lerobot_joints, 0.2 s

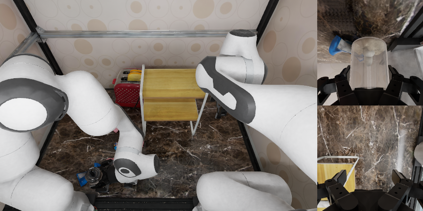R joints 1 -41 1 -152 0 110 44, 329 -299 323, -1 -2 -100, -100 -4 1, 85. L joints -16 16 -46 -159 32 106 -51, 115 222 71, -2 86 -51, -100 -1 1, 63. Camera -137 -69 892, 64 1 -77, 2 -100 0
{"right_j1.pos": 0.8, "right_j2.pos": -40.9, "right_j3.pos": 1.1, "right_j4.pos": -151.7, "right_j5.pos": -0.1, "right_j6.pos": 110.2, "right_j7.pos": 44.2, "right_grip.pos": 100, "left_j1.pos": -16.1, "left_j2.pos": 16.5, "left_j3.pos": -46.1, "left_j4.pos": -159.0, "left_j5.pos": 31.6, "left_j6.pos": 106.4, "left_j7.pos": -50.7, "left_grip.pos": 74}

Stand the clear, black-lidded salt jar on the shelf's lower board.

{"right_j1.pos": 0.8, "right_j2.pos": -40.9, "right_j3.pos": 1.1, "right_j4.pos": -151.7, "right_j5.pos": -0.1, "right_j6.pos": 110.2, "right_j7.pos": 44.2, "right_grip.pos": 100, "left_j1.pos": -16.0, "left_j2.pos": 7.9, "left_j3.pos": -51.2, "left_j4.pos": -160.2, "left_j5.pos": 26.6, "left_j6.pos": 104.4, "left_j7.pos": -43.6, "left_grip.pos": 27}
